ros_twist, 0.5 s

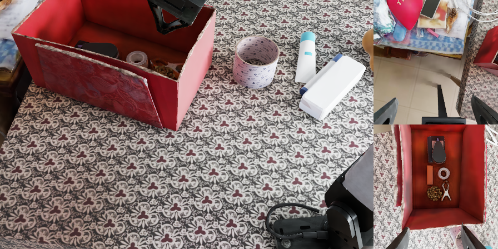R 279 -89 196, 27 31 -91, 88 -46 10, 60. L 270 356 302, 47 2 -88, 1 -100 -1, 92. Camera -170 -71 555, 58 -5 -82, -9 -100 0

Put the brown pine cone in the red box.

finished: true
